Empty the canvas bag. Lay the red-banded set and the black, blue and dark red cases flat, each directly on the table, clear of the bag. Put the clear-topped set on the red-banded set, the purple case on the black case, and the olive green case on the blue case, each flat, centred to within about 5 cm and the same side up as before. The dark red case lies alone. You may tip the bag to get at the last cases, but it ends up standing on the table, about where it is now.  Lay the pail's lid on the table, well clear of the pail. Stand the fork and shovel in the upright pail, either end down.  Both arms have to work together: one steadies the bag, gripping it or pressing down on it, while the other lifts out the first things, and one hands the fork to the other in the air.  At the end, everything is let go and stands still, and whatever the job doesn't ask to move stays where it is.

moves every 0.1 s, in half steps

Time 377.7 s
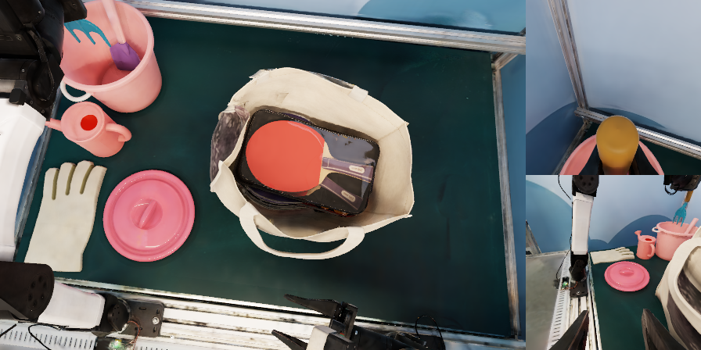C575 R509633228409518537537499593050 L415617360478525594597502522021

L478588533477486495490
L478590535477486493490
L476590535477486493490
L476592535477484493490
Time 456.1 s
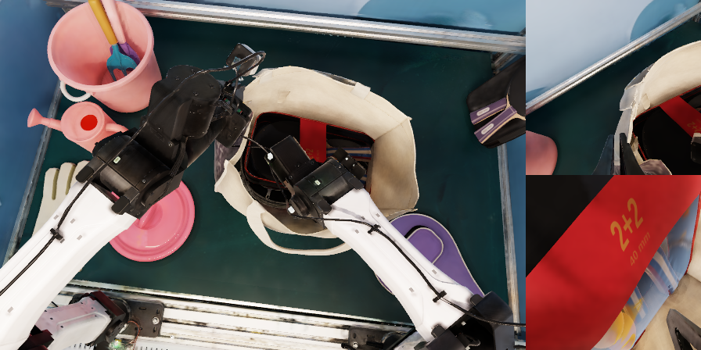C575 R535671290539585535558448562097 L486630315541553575577525441007

R510410529521492493500 L497510512498492496494
R508404535524488497500 L497510512498492496494
R505396544528484499500 L497510512498492496494
R506390548530480500500 L497510512498492496494
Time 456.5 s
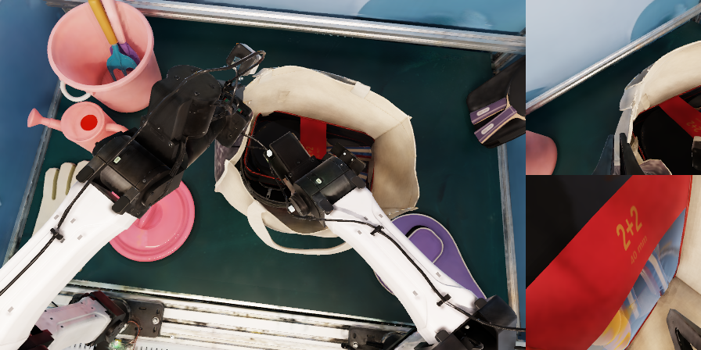C575 R534668290538585537552447567097 L486630315541553575577524441007

R504384550532478502500 L497510512498492496494
R504384552533476504500 L497510512498492496494
R503390554533474504500 L497510510498492496494
R501392556533470504500 L497510510498494498494
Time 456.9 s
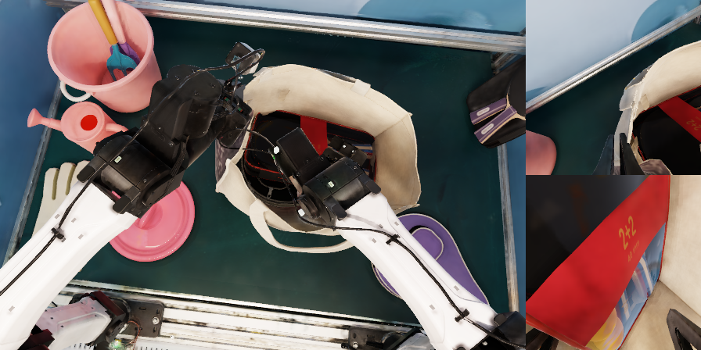C575 R534662292533584543542447573097 L486630315541552575578524442007

R497390561533468504500 L497510510498494498494
R496390563535468506500 L497512508498494498494
R494388567535468506500 L497512508498494498494
R496392569535470506500 L497512508
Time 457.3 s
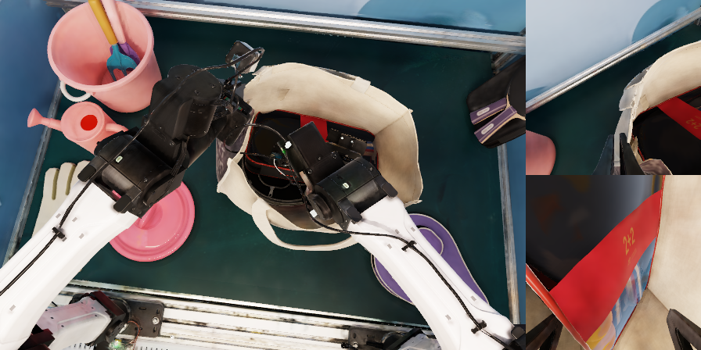C575 R534659294526585546528448581097 L487630316540552575578523442007

R496396569535470506500 L497512506
R502412566533476506500 L497512506
R508426564531484504500 L497512504
R510434567531490506500 L495512505
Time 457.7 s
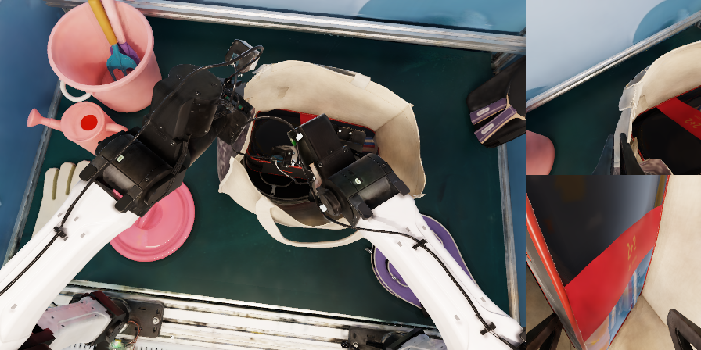C575 R534658296520586547517450585097 L487630316540551576579522443007

R511438569533492506500 L496512502
R509444573533494506500 L494512503
R510448577535494506500 L494512503
R507454570535496506485 L494512501
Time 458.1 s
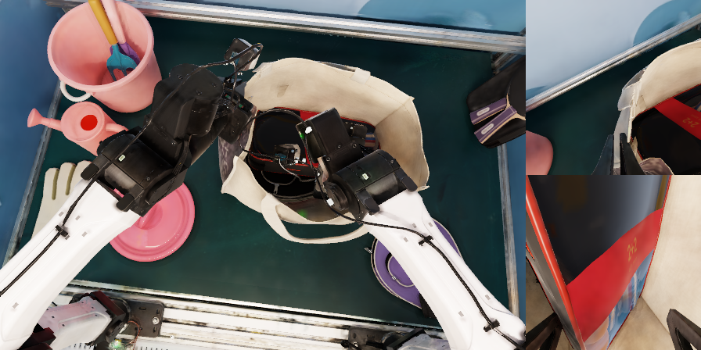C575 R535658298516586547512451586094 L487630317540551576580521444007

R502460562535498508485 L494512499497500506494
R499458555535500508474 L494512499497502506493
R496450553537502510482 L492512497497502506493
R496442553540504511490 L492512497497502508493
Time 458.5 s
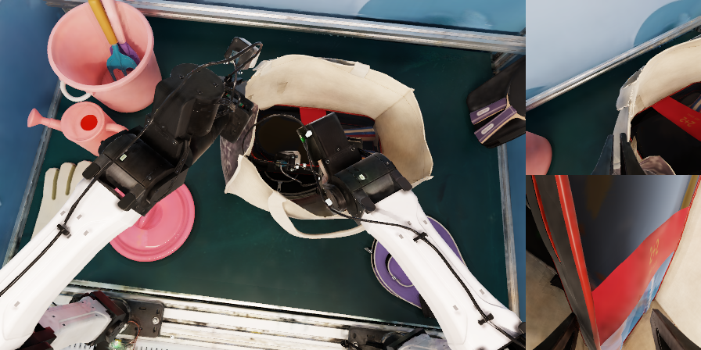C575 R536663297517588545509453588067 L487630317540550577581520444008

R494434553542506511482 L492512497497502508493
R492432549542506511482 L492512497497502508493
R492428551546506511490 L490512497497502506493
R495422559548508512460 L490512499497500506493
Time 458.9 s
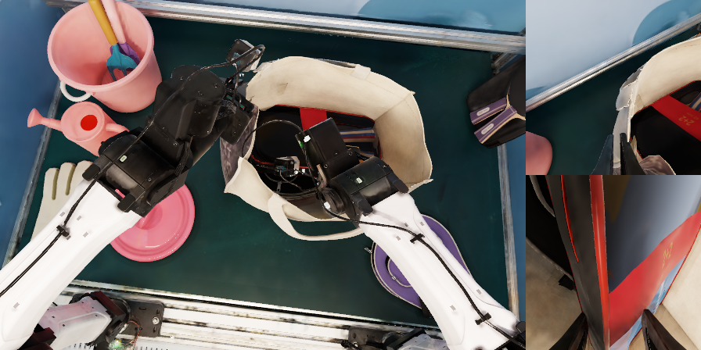C575 R535665294516589543508456589048 L488630316540551576580521444008

R495420561548508512460 L490512501497500506493
R496420565548508510460 L490512503497500504493
R496422565548508510460 L490512503497500504493
R496424565548508510460 L490512503497500504493
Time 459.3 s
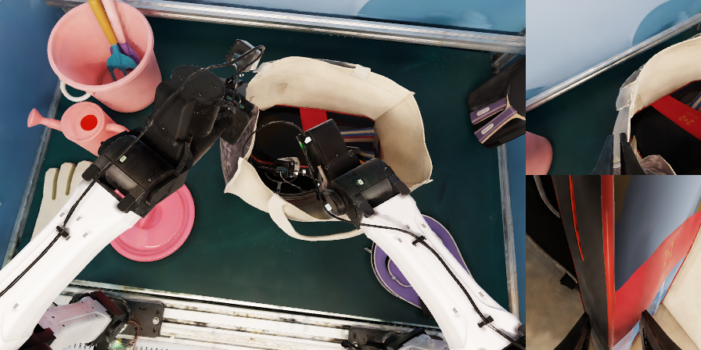C575 R535665294515589543508456589045 L488630316540551576580521443008

R496424565548508510490 L490512503497500504493
R496424565548508510490 L490512503497500504493
R496424565548508510490 L490512503497500504493
R496424565548508510490 L490512503497500504493
R496424565548508510490 L490512503497500504493
R496424565548508510490 L490512503497500504493
R496424565548508510490 L490512503497500504493
R496424565548508510490 L490512503497500504493
R496424565548508510490 L490512503497500504493
R496424565548508510490 L490512503497500504493
R496424565548508510490 L490512503497500504493
R494424565548508510490 L490512503497500504493
R496424565548508510490 L490512503497500504493
R500500500500500500490 L490512503497500504493
L490512503497500504493
L490512503497500504493
R500496504 L490512503497500504493
R502504504506516503514 L490512503497500504493
R506514503511530505500 L490512503497500504493
R509520505513544506505 L490512503497500504493
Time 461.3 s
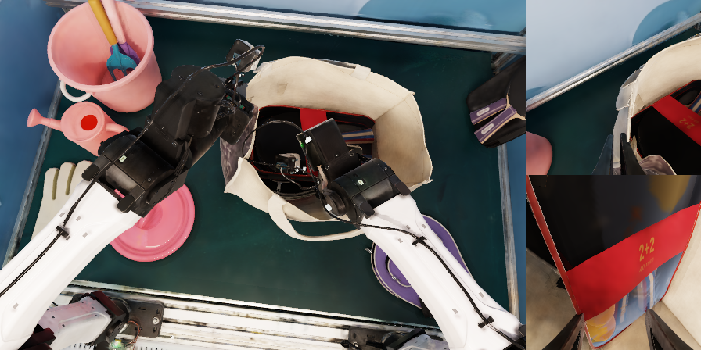C575 R536664296517587546515452586056 L488630316540551576580521443008

R512532499511550507493 L490512503497500506493
R513544488504548503500 L490512501497500506493
R512556482502546500504 L490512501497500506493
R509566477495538495510 L490512501497500506493
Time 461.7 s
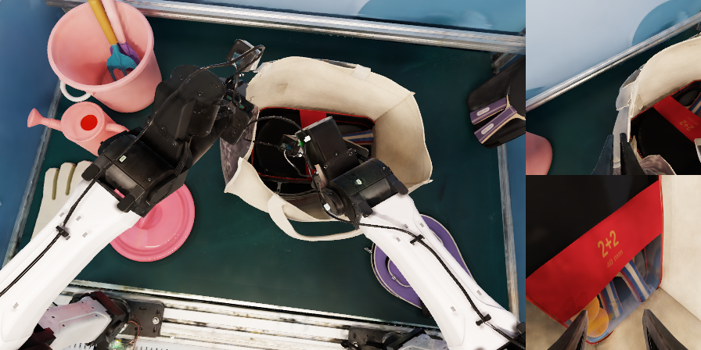C575 R536663299521584550536446576052 L488630316541551576580521443008

R508574471491532489509 L490512503497500504493
R508578467486528486512 L488512503497498504493
R510572467488526485509 L484514504495494505493
R514556468485528494533 L482514502497494506493
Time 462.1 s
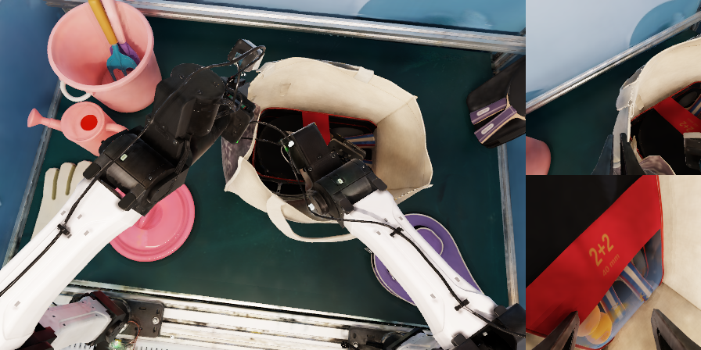C575 R537667300533580551546439565075 L488630317542550575578521442008

R514558464481530496529 L482512500497494506493
R509570461477526497516 L482512498497494506493
R501588456474520499500 L482512498495494507493
R499592458473512497500 L484512498495494507493
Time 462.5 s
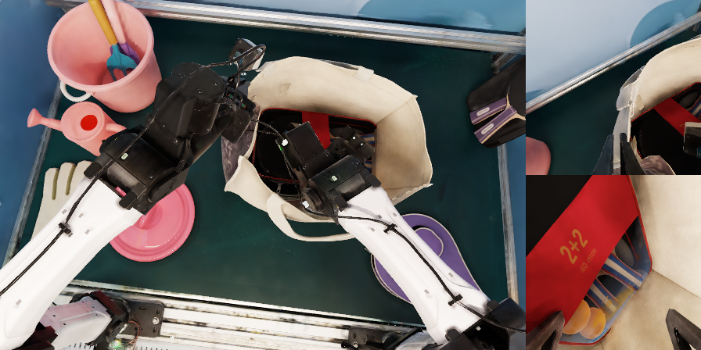C575 R538665301541575552552434555096 L488630317542550575579521442008

R497596462473508497500 L483512496495496507493
R496598466473504497500 L483512496495496507493
R496602470472502499500 L483512496495496507493
R499600474472502499500 L482512498497494506493
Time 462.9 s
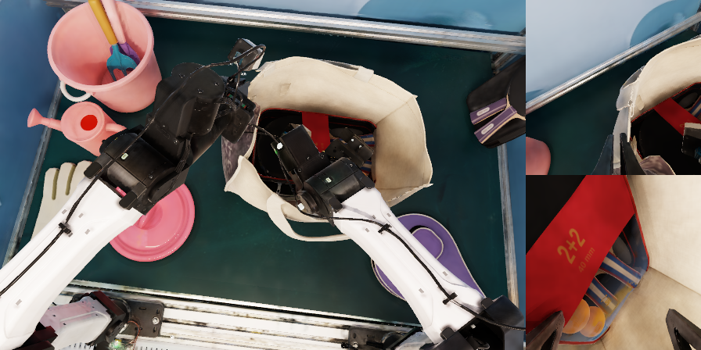C575 R538665301544573553551432552096 L488630317542550575579521442008

R500598480473502497500 L482512498497494506493
R502596484475502497500 L482512498497494506493
R506596487477502495500 L482512498495494507493
R506594487477502497500 L483512496495496507493
R504594485477502497500 L483512496495496507493
R502594486477502497500 L481512496497494506493
R503594488477502497500 L482512498497494506493
R504594485477502497500 L482512498495494507493
R504594485477502497500 L483512496495496507493
R504594485477502497500 L483512496495496507493
R502594486477502497500 L482512498495494507493
R502594486478502499500 L482512498497494506493
R502594486478502499500 L482512498497494506493
R502594486478502499500 L482512498495494507493
R503594488476502499500 L483512496495496507493
R503594488476502499500 L483512496495496507493
R502596486475502497500 L482512498495494507493
R504596485475502497500 L482512498497494506493
R500500500500500500500 L482512498495494507493
R500500500 L482512498495494507493
R500510500 L483512496497496506493
R500512500 L481512496495494507493
R500512500 L482512498495494507493
R498506496484492504500 L482512498497494506493
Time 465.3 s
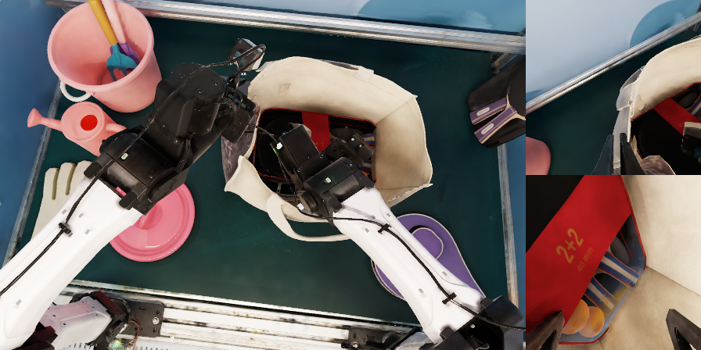C575 R538665301544572553550431552096 L488630317542550575579521442008

R493500491473484509500 L482512498495494507493
R490496485462478515500 L483512496495494507493
R485492478454474518500 L483512496497496506493
R482496466454476522500 L483512496495496507493
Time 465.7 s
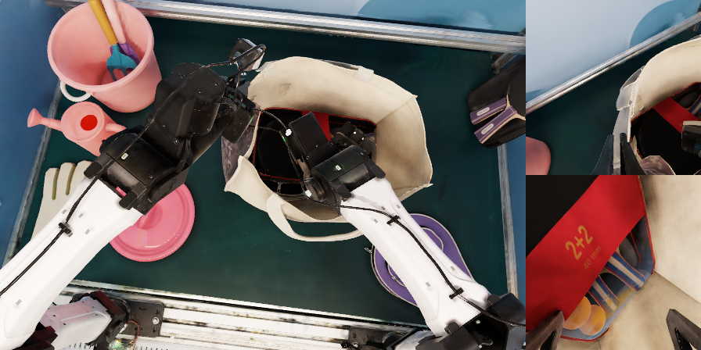C575 R539664301537581545550442564097 L488630317542550575579521442008

R479498460459480523500 L483512496495496507493
R481504458462484521500 L482512498497494506493
R484502466472488516500 L482512498495494507493
R482500470476490515500 L482512498495494507493
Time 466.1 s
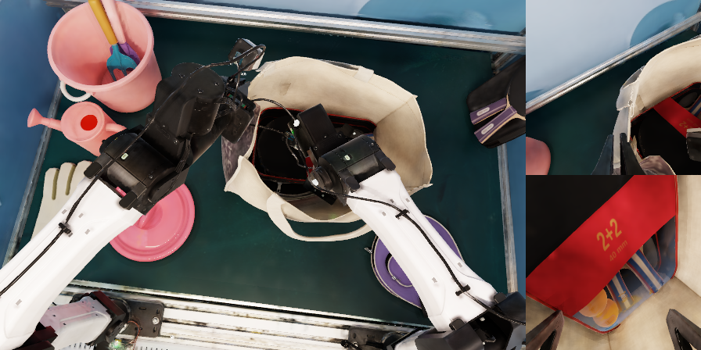C575 R538665298529589535550455574097 L488630317542550575579521442008

R484498472478490517500 L483512496495494507493
R485494474478492519500 L482512498497494506493
R485494474478492519500 L482512498497494506493
R485492478480492517500 L483512496495496507493
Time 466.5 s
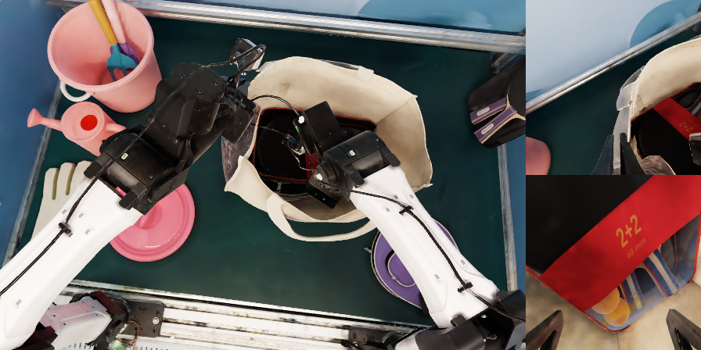C575 R537666295522594526552466579097 L488630317542550575579521442008

R485490480485492512500 L483512496495496507493
R488488485489494509500 L483512496495496507493
R490486487493496507500 L482512498495494507493
R491486491495496507500 L482512498497494506493
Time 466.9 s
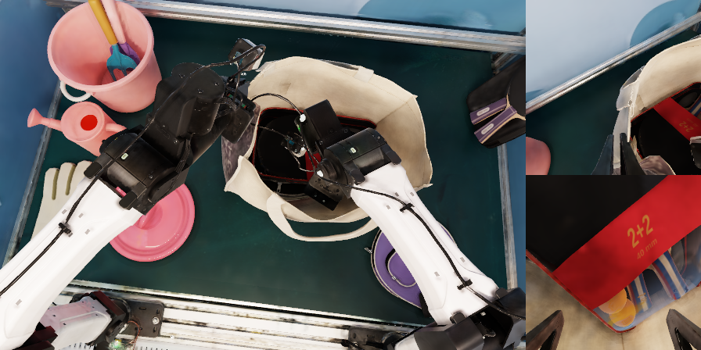C575 R536667294520595523551470581097 L488630317542550575579521442008

R493486491497496506500 L482512498497494506493
R495486493497496506500 L482512498495494507493
R497490494 L483512496495496507493
R500490498 L483512496495496507493
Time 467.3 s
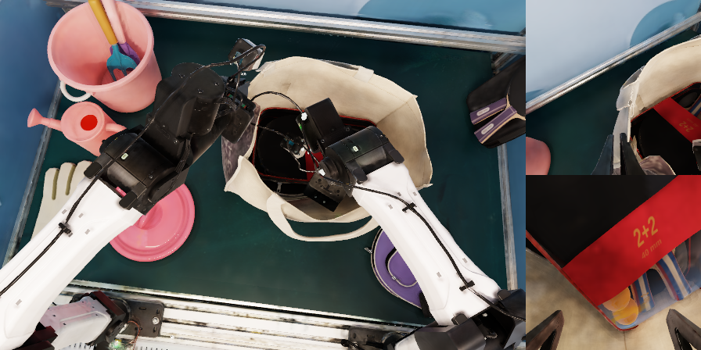C575 R536666293517596521551473582097 L488630317542550575579521442008

R500492500 L481512496495494507493
R500494500 L482512498497494506493
R500494500 L482512498497494506493
R500494500 L481512496495494507493
R500494502 L483512496495496507493
R500494500 L483512496495496507493
R500494502 L483512496495494507493
R500494500 L482512498497494506493
R500494500 L482512498497494506493
R500496500 L483512496495496507493
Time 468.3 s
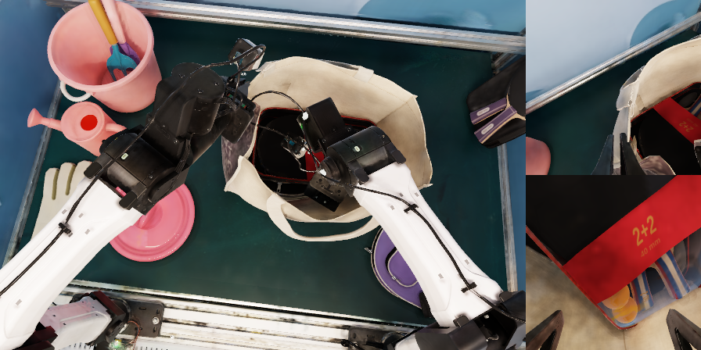C575 R536665293517596521551473582097 L488630317542550575579521442008

L483512496495496507493
L483512496495494507493
L482512498497494506493
L482512498495494507493
R503512506505506493500 L483512496495496507493
R509522511511510489500 L483512496495496507493
R512532513514514484500 L482512498497494506493
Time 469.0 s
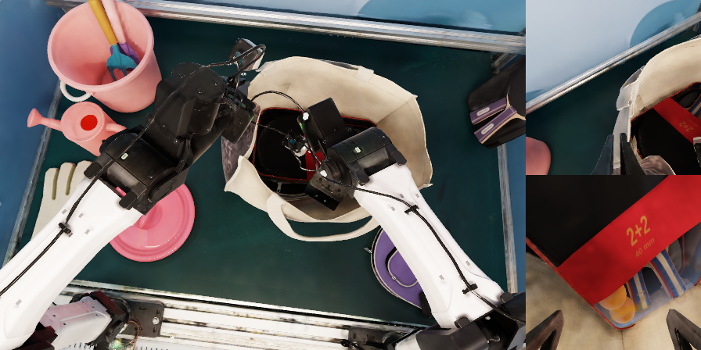C575 R536666294519595523552470580097 L488630317542550575579521442008

R518538514514518480500 L482512498497494506493
R514534514518518480500 L482512498495494507493
R514532514520518479500 L483512496495496507493
R515538510518518480500 L483512496495496507493
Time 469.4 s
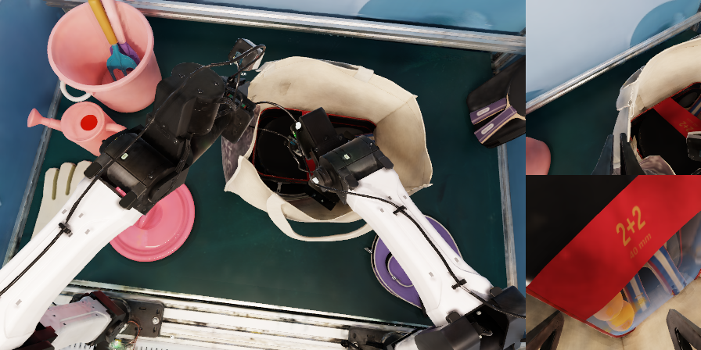C575 R538670295528592528555461574097 L488630317542550575579521442008

R515536510518518480500 L482512498497494506493
R514532512520516479500 L482512498497494506493
R512532513519514477500 L482512498497494506493
R509534511518512480500 L482512498495494507493
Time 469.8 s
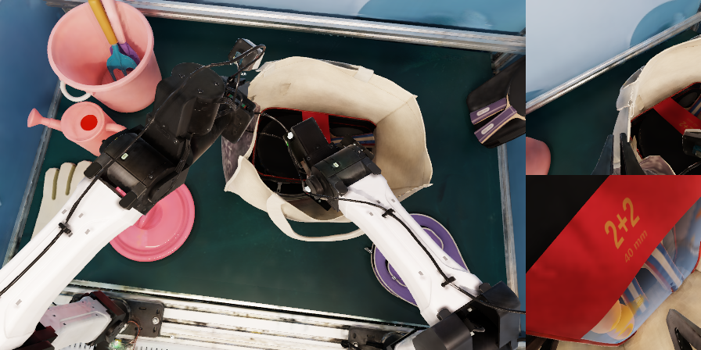C575 R539673296535587533556452567097 L488630317542550575579521442008

R509534509514508482500 L483512496495496507493
R507536511512506482500 L483512496495496507493
R507536511512506484500 L484512498495494507493
R508530515512504484500 L482512498497494506493
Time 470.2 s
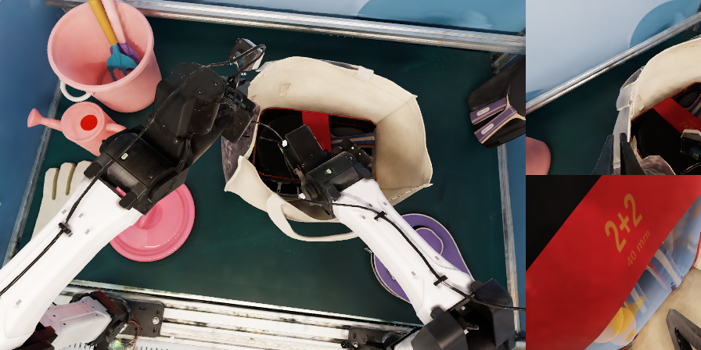C575 R540675296541583538554445563097 L488630317542550575579521442008

R513526521510504485500 L482512498497494506493
R513520523510504485500 L483512496495496507493
R515518526512502482500 L483512496495496507493
R513520527512502484500 L483512496495494507493
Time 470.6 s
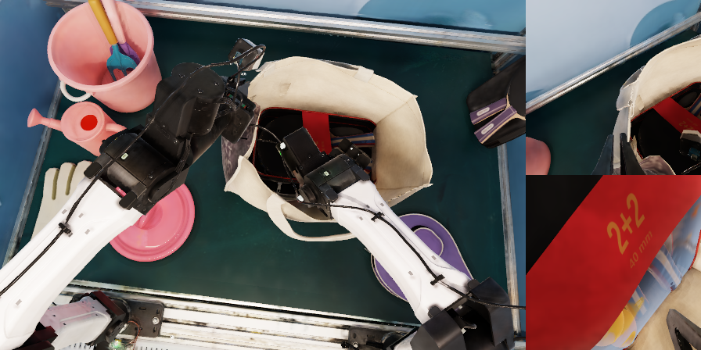C575 R540675296542582539553443563097 L488630317542550575579521442008

R511520525510502485500 L481512496497494506493
R511518523510504487500 L482512498495494507493
R511518523510504487500 L484512498495496507493
R511518523508504487500 L483512496495496507493
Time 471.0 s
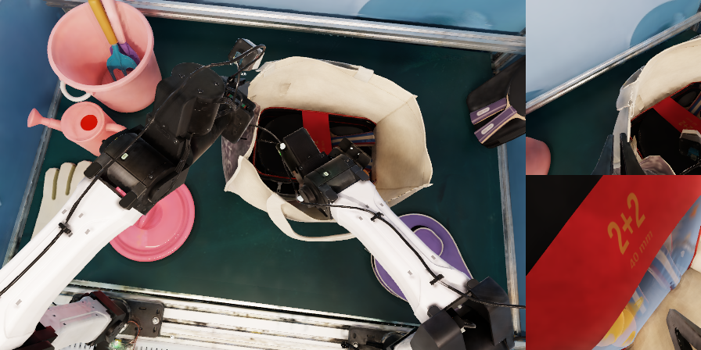C575 R540676296543581540552442563097 L488630317542550575579521442008

R509518523508504487500 L481512496495494507493
R509518521509504489500 L482512498497494506493
R508512519509504493500 L482512498497494506493
R508512519508504497500 L483512496495494507493
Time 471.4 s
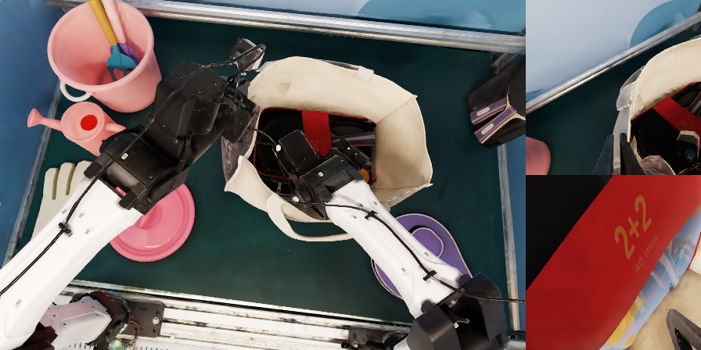C575 R540677297546579540549440563097 L488630317542550575579521442008

R508512519508506497500 L483512496495496507493
R508512519508506497500 L483512496495496507493
R508512519508506497500 L483512496495496507493
R508512519508506497500 L482512498497494506493
R508512519508506497500 L482512498495494507493
R508512519508506497500 L482512498495494507493
R508510519508506497500 L483512496495494507493
R508512519508506497500 L482512498497494506493
R510512513506512501500 L482512498497494506493
R509512507507518505500 L483512496495496507493
R508512501505524507500 L483512496495496507493
R506512497503526510500 L483512496495496507493
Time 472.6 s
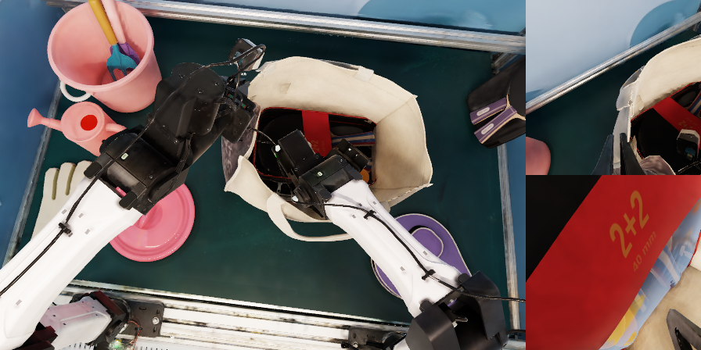C575 R540677296547579539552439560097 L488630317542550575579521442008

R505510491501528512500 L482512498497494506493
R503510488500530516500 L482512498497494506493
R503514490500526514500 L482512498495494507493
R503518494499524512500 L484512498495494507493
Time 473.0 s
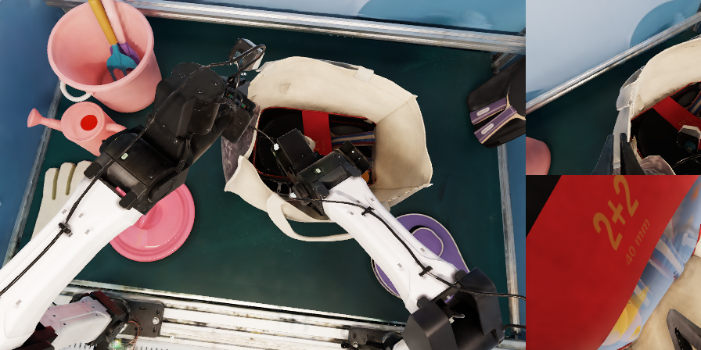C575 R541677296549579536558439554097 L488630317542550575579521442008

R503522496499520512500 L483512496495496507493
R504524498499520510500 L481512496495494507493
R504524501501518510500 L482512498495494507493
R506524503501516508500 L482512498497494506493
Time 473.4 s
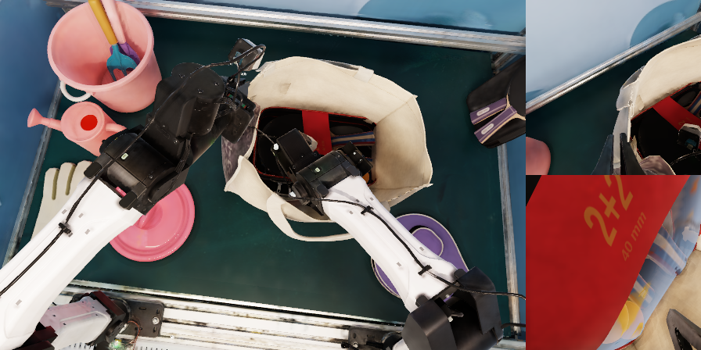C575 R541677295549579535561439551097 L488630317542550575579521442008

R509522507503514508500 L483512496495494507493
R513520510503512506500 L483512496495496507493
R516520514505510505500 L483512496495496507493
R520518516506510503500 L483512496495496507493
R518518516506510503500 L482512498497494506493
R518518516506510503500 L482512498497494506493
R518518516504510503500 L482512498495494507493
R518518516506510503500 L483512496495496507493
R518518516504510503500 L483512496497496506493
R518518516504510503500 L482512498497494506493
R518518516506510503500 L482512498495494507493
R518518516506510503500 L482512498495494507493
R518518516506510503500 L482512498495494507493
R518518516504510503500 L482512498495494507493
R518518516504510503500 L482512498497494506493
R518518516506510503500 L483512496497494506493
R518518516504510503500 L482512498495494507493
R517512510503510506500 L483512496495496507493
R515508504499508506500 L483512496495496507493
R512502499495508509500 L483512496495496507493
R509498495491508511500 L482512498497494506493
R511494489487506512500 L482512498497494506493
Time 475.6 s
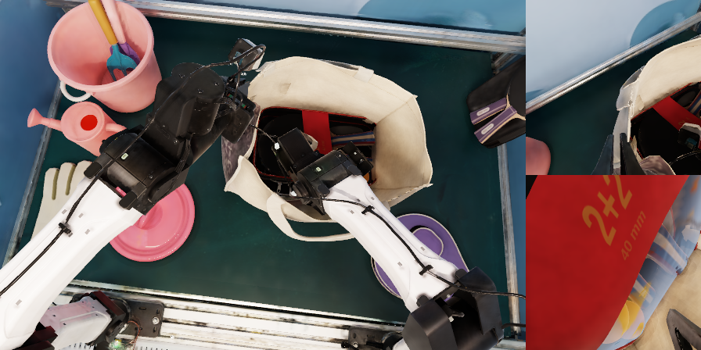C575 R541677295548580534562441551097 L488630317542550575579521442008

R510490485485506512500 L482512498495494507493
R520490483487506510500 L483512496495496507493
R530490484487506510500 L483512496495496507493
R538490483489506507500 L482512498497494506493
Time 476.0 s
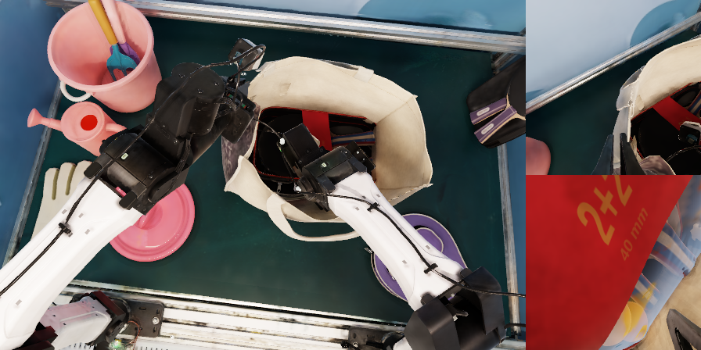C575 R542677295545583531565445552097 L488630317542550575579521442008

R546490482491506505500 L482512498495494507493
R550490482492506501500 L482512498495494507493
R552492483494506499500 L481512496495494507493
R531490492500500498500 L482512498497494506493
